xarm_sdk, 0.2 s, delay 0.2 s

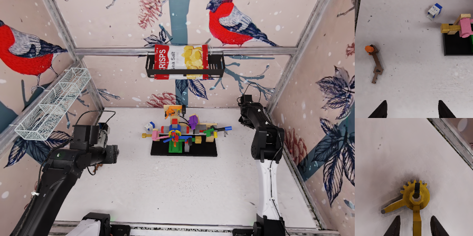R 575 -416 28, 29 -45 -84, -68 -72 15, 35. L 249 294 217, 61 0 -79, 0 -100 0, 60. Camera -120 -6 802, 70 4 -72, 3 -100 -2
right.set_servo_cartesian([574.8, -415.9, 27.7, 170.2, -31.0, -38.1])
right.set_gripper_position(323)
left.set_servo_cartesian([248.7, 293.7, 216.7, 179.8, -37.4, 0.2])
left.set_gripper_position(550)

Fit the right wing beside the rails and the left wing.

right.set_servo_cartesian([574.4, -415.9, 26.9, 170.2, -31.0, -38.1])
right.set_gripper_position(0)
left.set_servo_cartesian([248.5, 293.7, 216.6, 179.8, -37.4, 0.2])
